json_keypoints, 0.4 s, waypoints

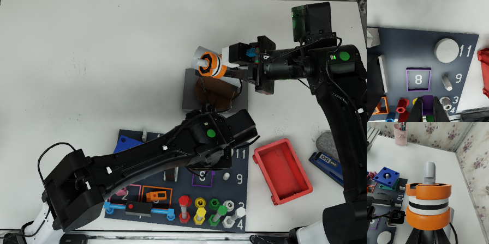R 344 -114 300, 19 83 -52, 96 -5 27, 14. L 207 -91 92, 7 -11 -99, -1 -99 11, 11. Camera -23 -23 990, 34 0 -94, 1 -100 1
{"right": {"points": [321.3, -213.4, 362.5, 327.8, -112.8, 295.2, 360.2, -114.3, 304.5]}, "left": {"points": [197.6, -77.8, 210.5, 206.4, -106.8, 93.4, 206.7, -75.7, 89.9]}}

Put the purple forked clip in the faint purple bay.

{"right": {"points": [321.3, -213.4, 362.5, 334.5, -113.1, 297.1, 353.7, -114.0, 302.6]}, "left": {"points": [197.6, -79.4, 184.8, 197.8, -90.8, 64.9, 199.4, -70.9, 64.7]}}
